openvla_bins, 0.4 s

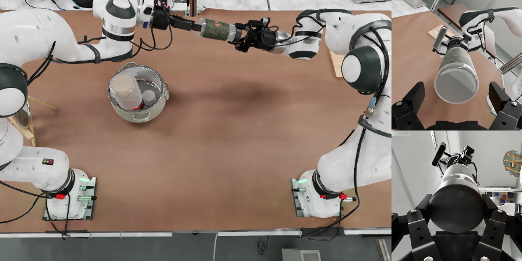R 143 -372 1011, -94 -6 -35, -33 49 81, 66. L 7 -381 962, 93 7 35, 27 50 -82, 88. Camera 1148, 0 -39 -92

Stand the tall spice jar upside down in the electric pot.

128 128 128 128 128 128 76 128 128 128 128 128 128 255
